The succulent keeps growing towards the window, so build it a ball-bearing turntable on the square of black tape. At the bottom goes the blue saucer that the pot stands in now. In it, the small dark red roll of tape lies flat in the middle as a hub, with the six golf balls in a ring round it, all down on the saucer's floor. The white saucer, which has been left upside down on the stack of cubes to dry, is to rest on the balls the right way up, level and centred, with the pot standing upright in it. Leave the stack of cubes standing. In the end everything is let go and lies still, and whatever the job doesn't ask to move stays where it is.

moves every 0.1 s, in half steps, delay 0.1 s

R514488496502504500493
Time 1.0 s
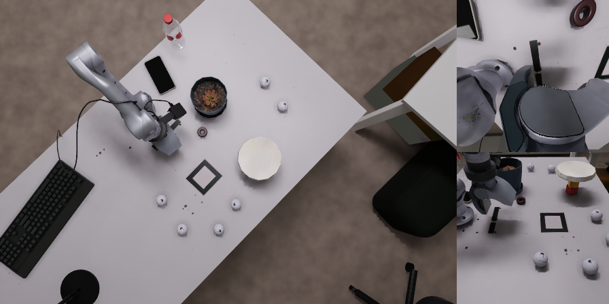C586 R439820290502600508563504422102

R528476492502508498493
R554454487504514498480
R572438487508520498483
R590422493510522498470
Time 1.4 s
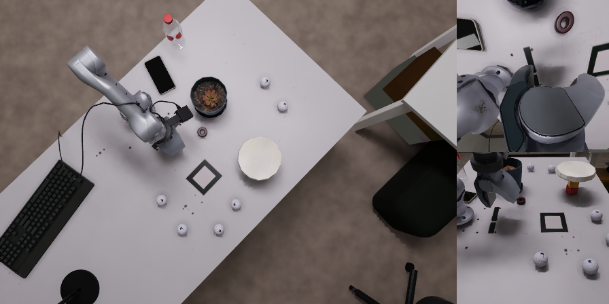C586 R446813289504599510555507417085

R596414501512526500477
R602416519512526500468
R600422535514528504479
R597446551516528506482
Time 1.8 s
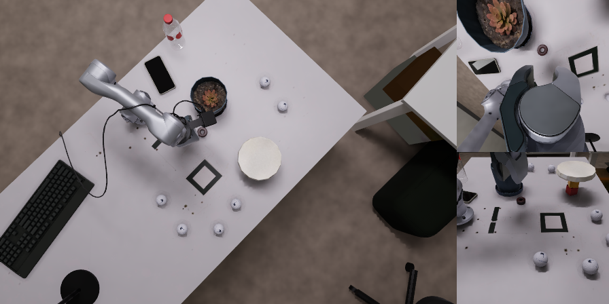C586 R468793292506598520531517407041

R597470557516528506491
R572490549512520506495
R548500536508512506500
R522502518504506504500
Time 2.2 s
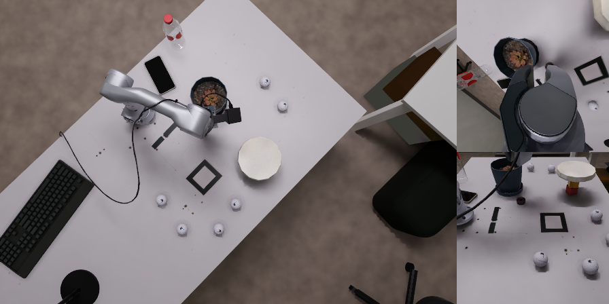C586 R482790301506596527515526405032

R506500506
hold
hold
R502514514500494500500
R502528526500490500500
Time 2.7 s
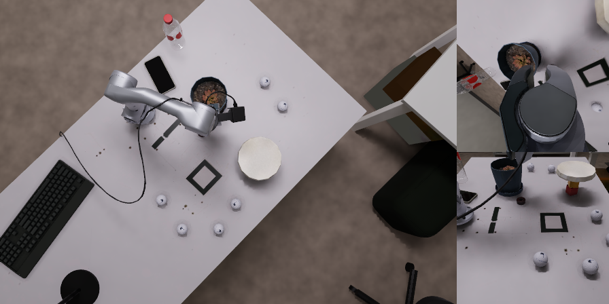C586 R485791303505596528514527405032

R500544526500492500500
R500552520
R498546516
R498536514
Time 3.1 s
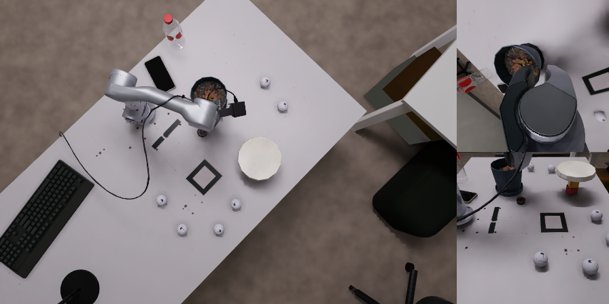C586 R485800307505596528518527405032

R500532506
R500530502
R500526502
R500522502
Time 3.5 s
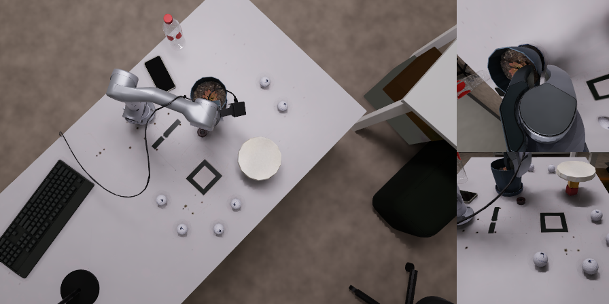C586 R485806308505596528518527405032

R500512502500500502468
R500504500500500502468
R500500500500500500483
R500500500500500500486
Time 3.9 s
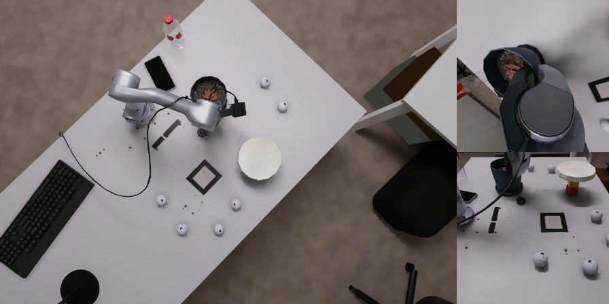C586 R485808308504596528518527405015

R500500500500500500486
R500500500500500500486
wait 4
R500478500
R500458500
R516444510500496498490
R528442522500490498490
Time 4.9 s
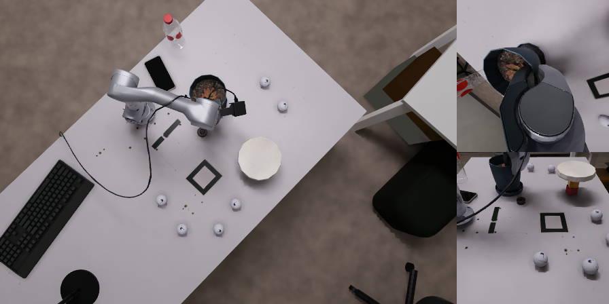C586 R485802309503596529518528406015

R547460550500482498490
R559478573500478498490
R561496597500472500490
R561506611500470500490
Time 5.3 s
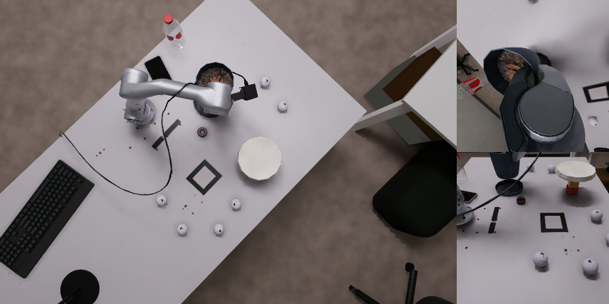C586 R495795320500596529530527409015

R549522616500470500490
R539532612500472498490
R525530592500478500490
R515524572500484500490
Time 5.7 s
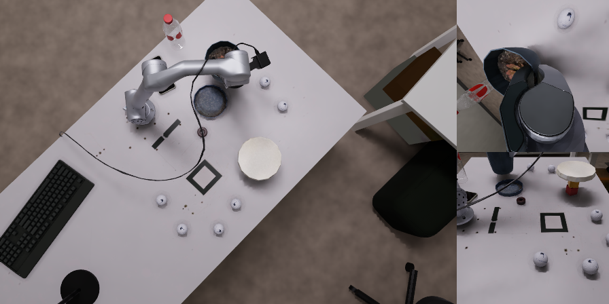C586 R505801344494596528548527417015

R508528540500492498490
R504534516
R498530502
R498522502
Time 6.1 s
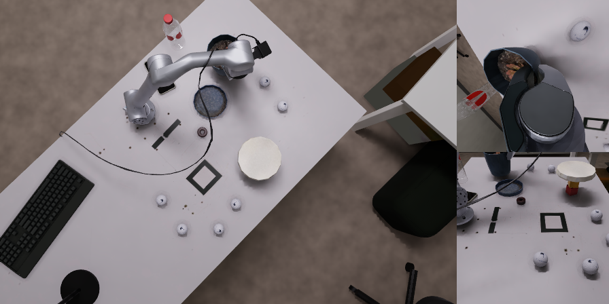C586 R506807349493596528552527419015

R500510502
hold
R498500504500500500517
R496500508500500500517
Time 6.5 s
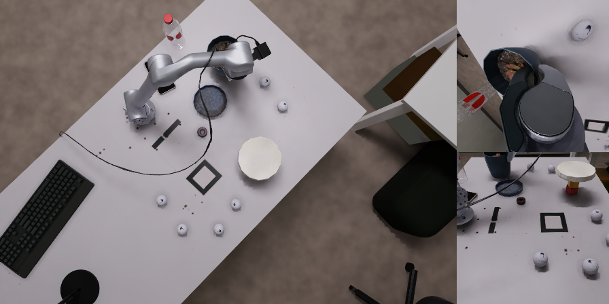C586 R506808349494596528551527419016

R496500506500498500513
hold
hold
hold
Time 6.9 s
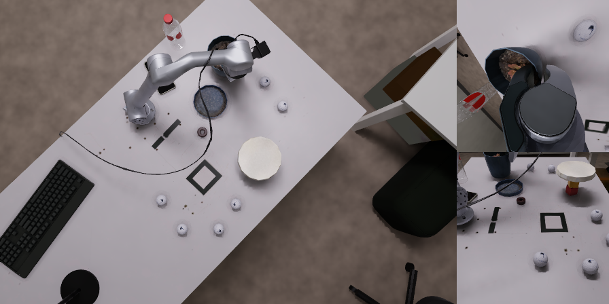C586 R505808350493596528552527419030

R502482496
R502464492
R506446482
R506438474
R506470454498504500500
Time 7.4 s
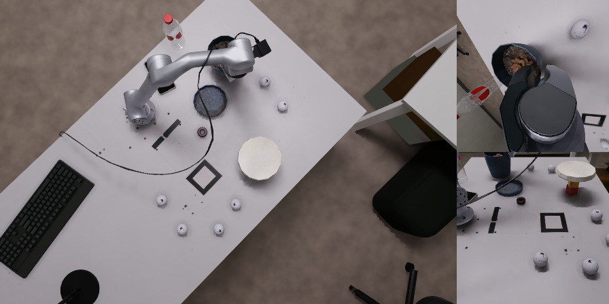C586 R505800348492596527552527419030

R505506438
R489536414494504502500
R481552396492504502500
R465558390492506504500
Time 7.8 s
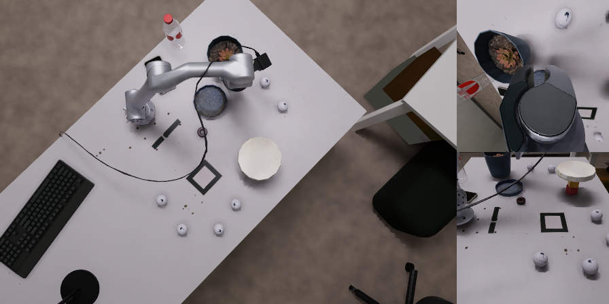C586 R504802334493597524552525418030

R455560390494506504500
R451552408496504506500
R451544422496506506500
R465528450496504502500
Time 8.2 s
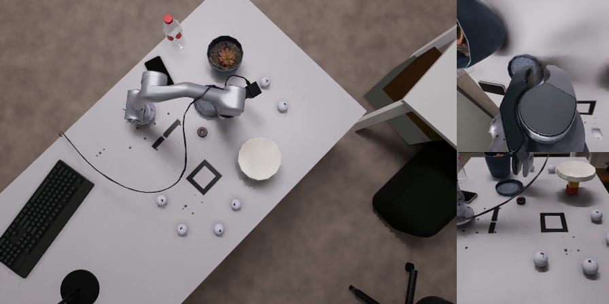C586 R495815311490597520549522416030

R474516468
R488508486
R496502494
hold
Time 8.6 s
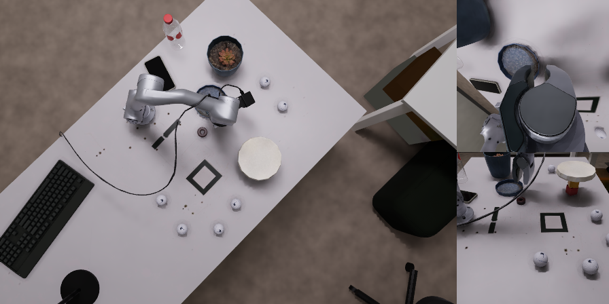C586 R491817308490598519548522415030

hold
R498518500
R496536502500500502500
R492544504
R494546506
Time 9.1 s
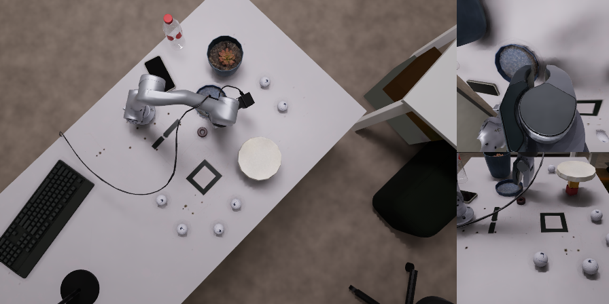C586 R491822308490598519548522415030

R494538506
R494528506
R500520500
R502516496
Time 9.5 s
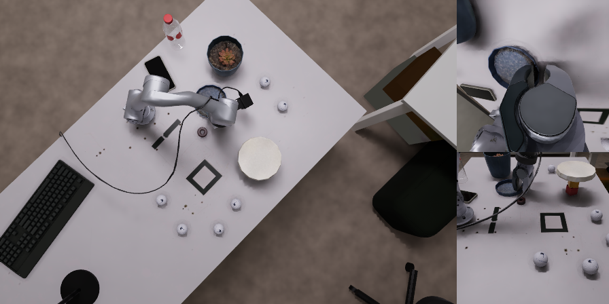C586 R490829309489598519548522415030

R502510496500502500470
R500504498500502500470
R498502498500500500484
R500500498500500500492
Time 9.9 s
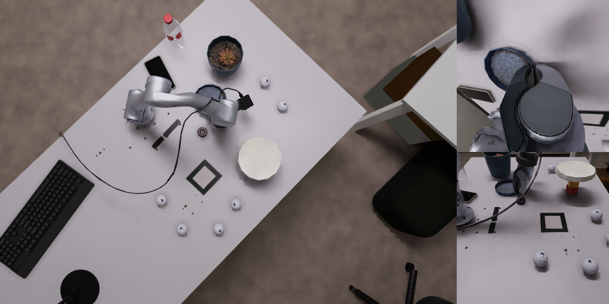C586 R491830308489598519548522415009

R500500500500500500492
R500500500500500500492
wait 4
R500478498
R500456496
R512458472500508498492
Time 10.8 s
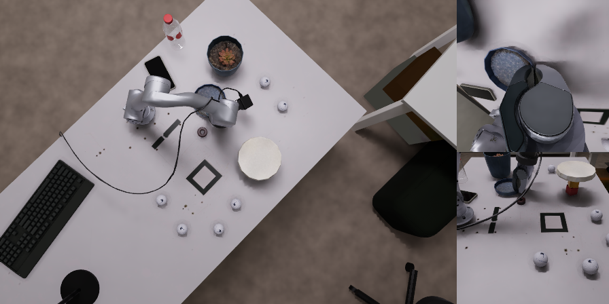C586 R490827308489597519548523415009

R519468448500516498492
R517478412500526500492
R517484388500534500492
R501488372500538500492
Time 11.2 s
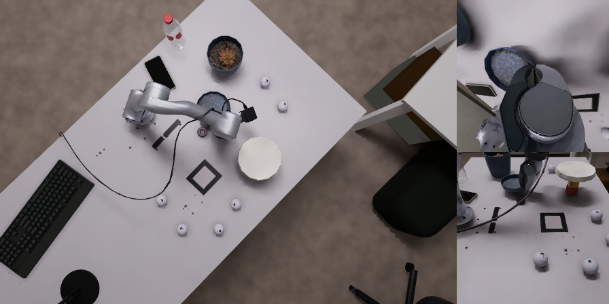C586 R493821295492597521536522409009

R487490368500538500492
R475496368500538500492
R471502368498538500492
R463508370500536500492
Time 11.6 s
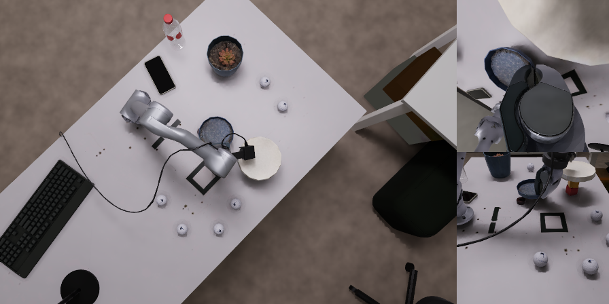C586 R490820268497598522510522403009

R457512374500536500492
R445516379500536500492
R435518387500534500492
R437516409500528500492
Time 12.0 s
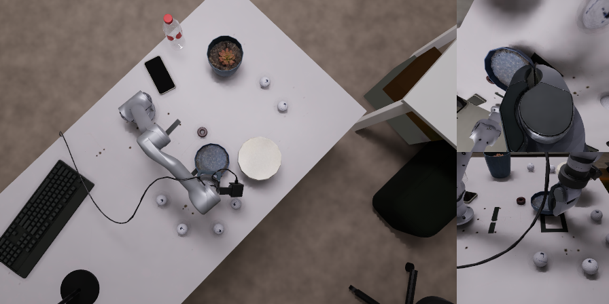C586 R481822243503598522486522404009

R445514429500522500492
R466522462500512500492
R484530482500506500492
R496528498
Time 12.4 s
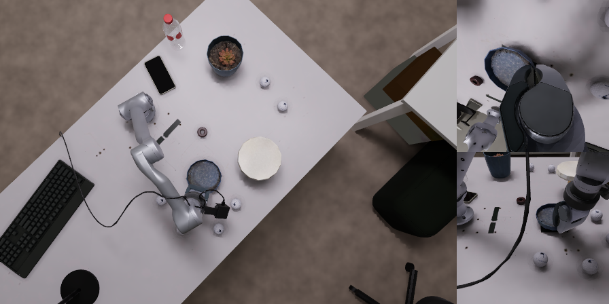C586 R472827231506598521473522406009

R498522500
R500512502
R500504502
R502500504500500500519
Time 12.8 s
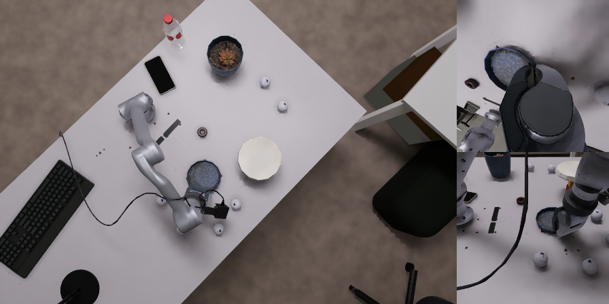C586 R471830230506598521473522406009

R502500506500500500519
R502500504500500500514
hold
hold
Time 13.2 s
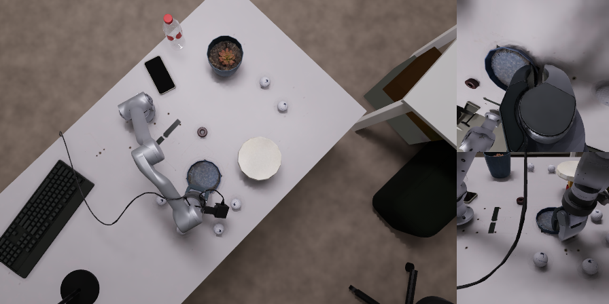C586 R471830231506598521472522406027

hold
R502478498
R500456496
R508446506498494498500
R516450518496490498500
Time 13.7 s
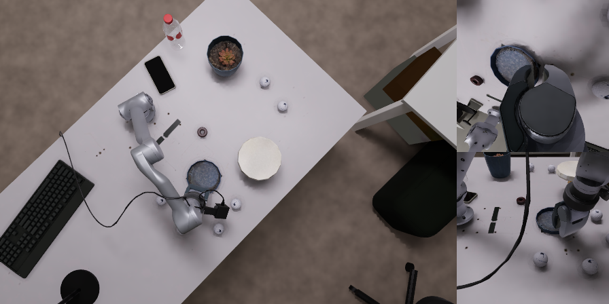C586 R472825231505597522473522406027

R532464550494480500506
R539478578492470502506
R541484610490462502509
R537484624490458500506
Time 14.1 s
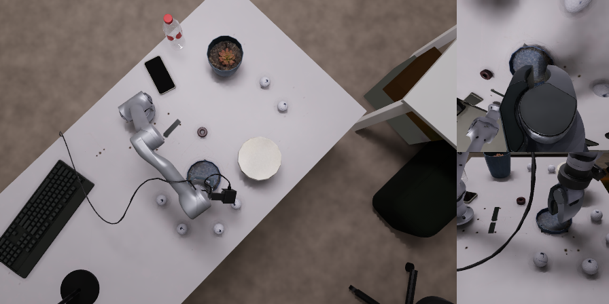C586 R479818246501599516491516402035

R523488634490454500509
R509492636488452500507
R491496638488452498510
R479500636490450496507
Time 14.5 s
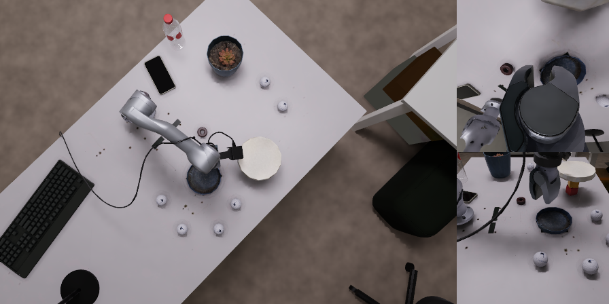C586 R481816270498600509520509402045

R467504616490454496508
R463506596490460496505
R469506566494472498505
R478504540496482500500
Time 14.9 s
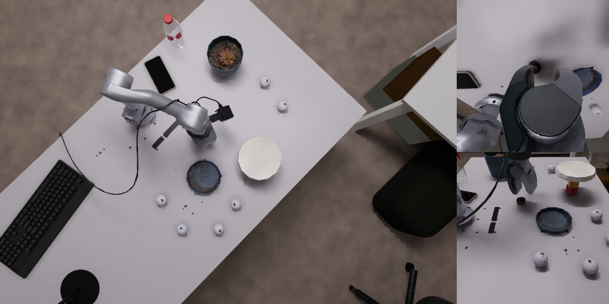C586 R474817293500600501550501413055

R490502516498492500500
R498500506
hold
hold
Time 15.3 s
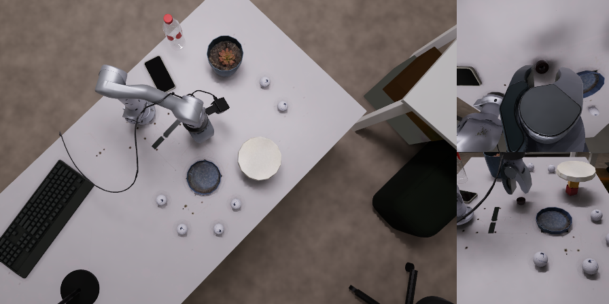C586 R473818295499600500553500415056

R502518498
R502536498
R496544500
R496544500
R496536498
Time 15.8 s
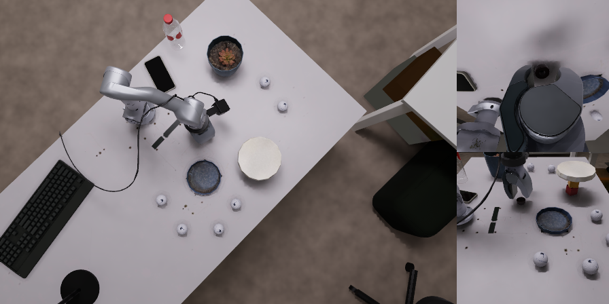C586 R474824295500600500553500415056

R498528498
R500520496
R500516494
R500510496500500500460
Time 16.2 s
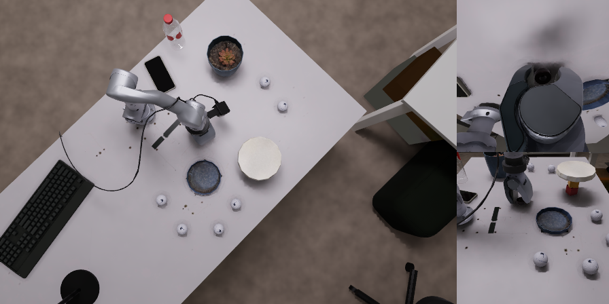C586 R474830294500600500553500415056

R500504498500500500460
R500500500500500500460
R500500500500500500462
R500500500500500500462
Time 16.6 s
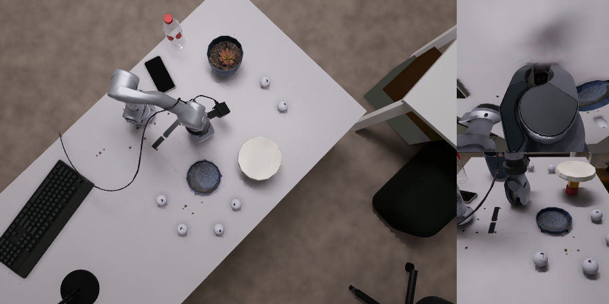C586 R474830294500600500553500415039

R500500500500500500462
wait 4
R500478500
R500456498
R512450476500504498490
R520456458500510498490
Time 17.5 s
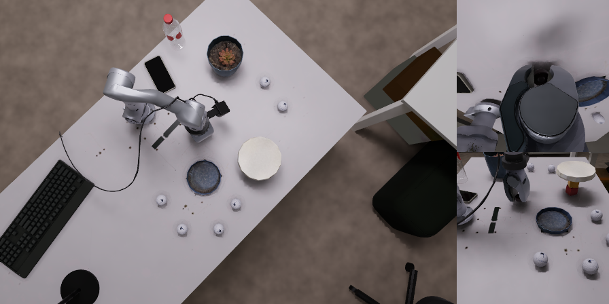C586 R474825293499600500552500415039

R525474422500518498490
R527490396500522500490
R515498376500528500490
R505500368500528500490
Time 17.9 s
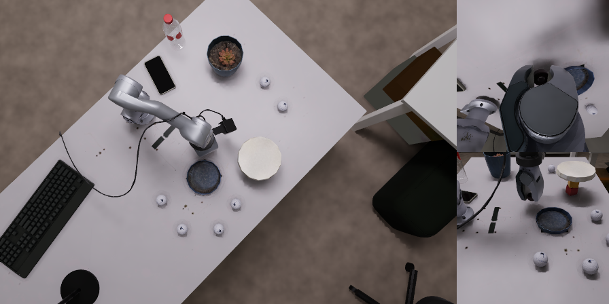C586 R479820276500600500542500409039

R491502378500526500490
R485504390500522500490
R483514424500514500490
R486522452500510500490
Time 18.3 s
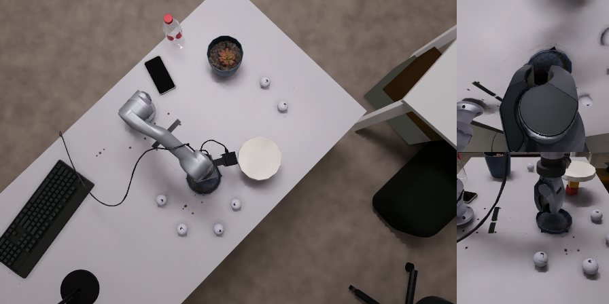C586 R477821251500600500526499403039

R492532480
R498540492
R498534502
R498526502
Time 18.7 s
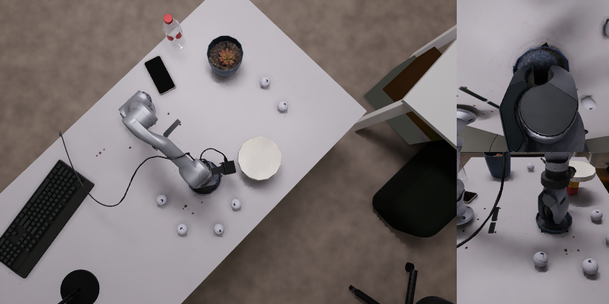C586 R476828249500600500523500403039

R500514500
R498504502
R498500504500500500514
R498500506500500500512
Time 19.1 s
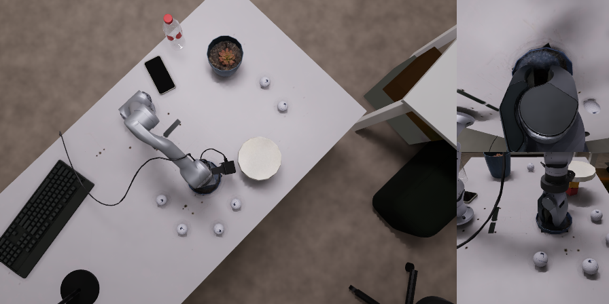C586 R476830249500600500523500403039

R500500504500500500510
hold
hold
hold
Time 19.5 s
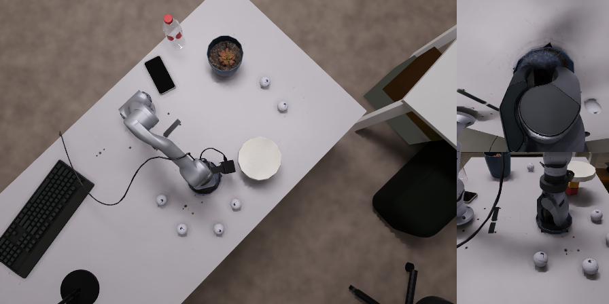C586 R476830249500600500523500403050

R500482500
R500464500
R494450492500502498500
R486444486500506500500
R464462468498516500500
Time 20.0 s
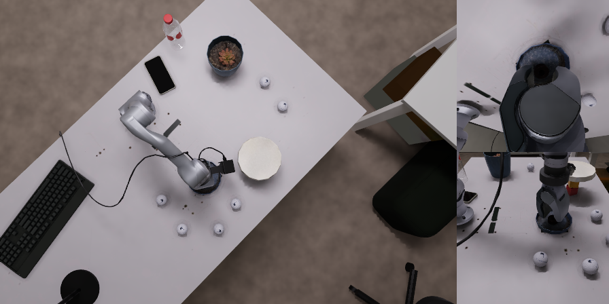C586 R474821249500600501522501402050

R448480451498524498500
R419488441500532500506
R405488435500538500506
R395488441500540500506
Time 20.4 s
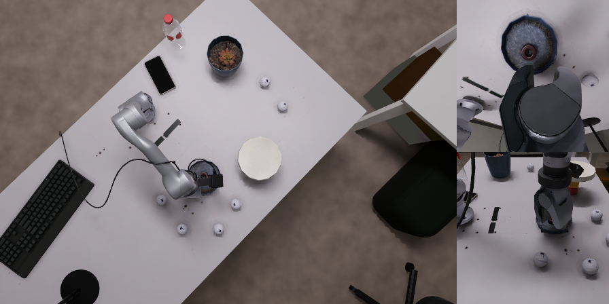C586 R462818239500600500504500400054

R391488447500540500500
R402488461500534500500
R418490471500528500500
R444494483500520500500
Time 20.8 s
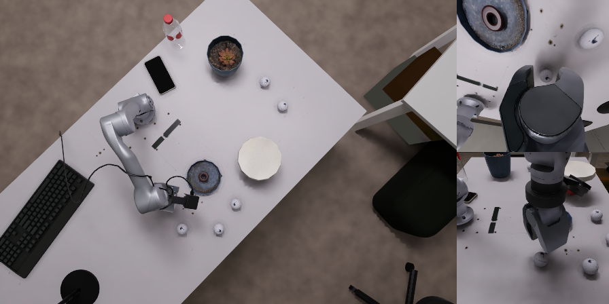C586 R442816230500600500479500402058

R464496490500512500500
R482496496
R494498498
hold
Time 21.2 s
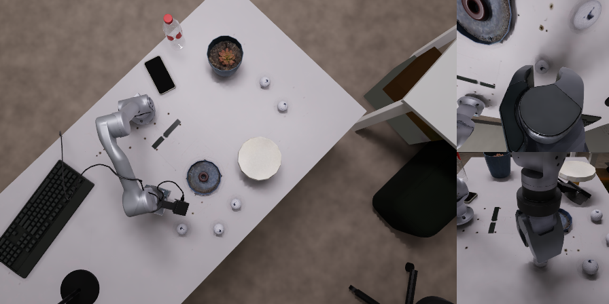C586 R436815228500600500472500404058

hold
R500516498
R502532498
R500542502
R500546502
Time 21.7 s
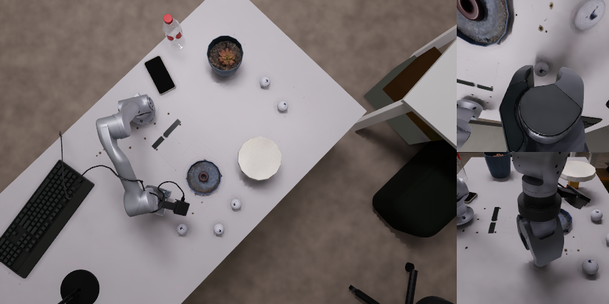C586 R436819228500600500472500404058

R500540502
R500530504
R500522500
R500516498
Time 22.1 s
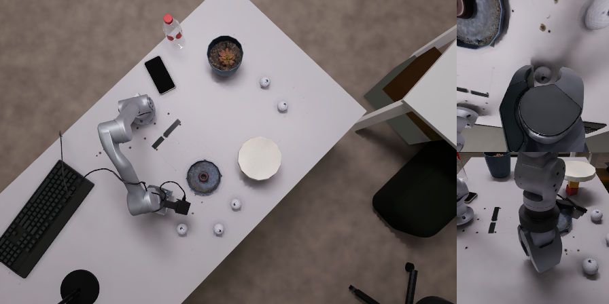C586 R436826227500600500472500404058

R500510498500500500460
R498504500500500500460
R498502500500500500460
R500500500500500500460
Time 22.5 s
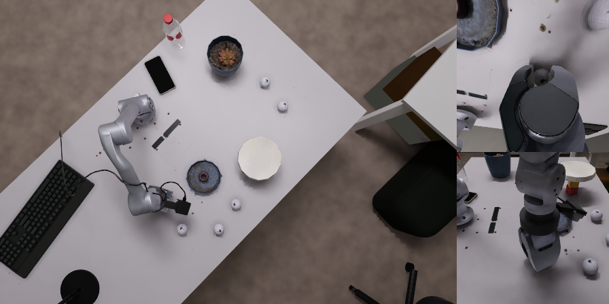C586 R436828227500600500472500404041

R500500500500500500460
R500500500500500500460
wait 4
R500480500
R500460500
R514444502500496498490
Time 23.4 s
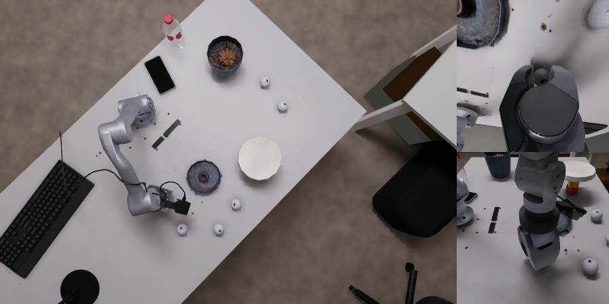C586 R436824228500600500472500404041

R528442510502490498490
R558462523502480500490
R580484533502472498490
R595494555506464498490
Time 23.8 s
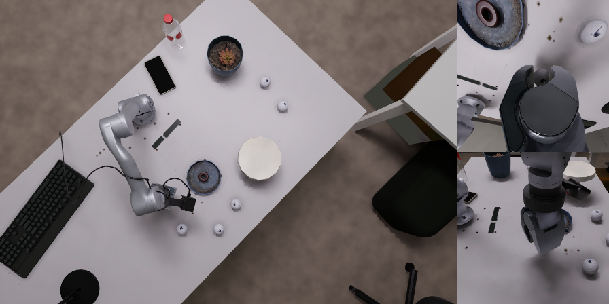C586 R444817231500600502481502402041

R603494569508460500490
R603494581508456500490
R597496587508456500490
R579496583506462500490
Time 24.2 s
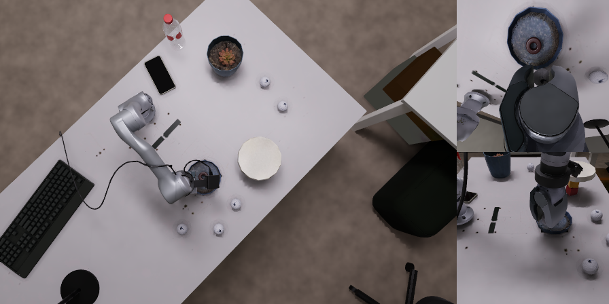C586 R464816246499600508509508401041

R563496575506468500490
R539516552504478502490
R524536530502486502490
R508546514502494502490
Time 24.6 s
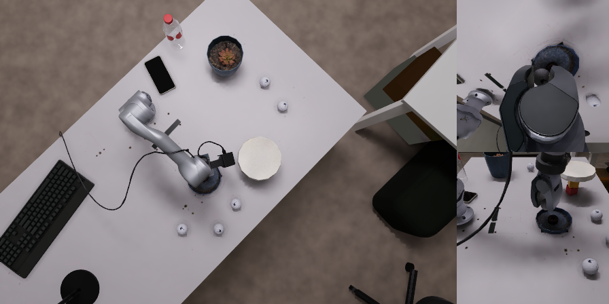C586 R475818259497599511528511405041

R500544506
R498534502
R498524502
R500512500
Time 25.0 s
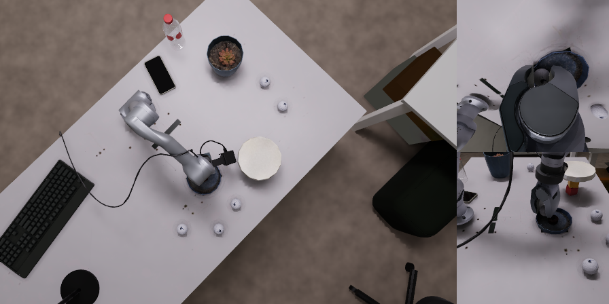C586 R475825260496599512530512405041

hold
R500500500500500498514
R500500500500500498508
R500500500500500500505
